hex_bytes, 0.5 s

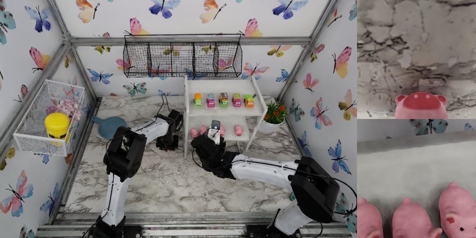R 150 691 477, 19 35 92, 98 -1 -20, 36. L -46 849 503, 2 99 11, 100 -1 -6, 22. Camera 872, 0 77 63, 100 -1 0

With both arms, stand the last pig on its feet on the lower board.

7758956A27CE7937929667727605E06F4AF9AE2CE3
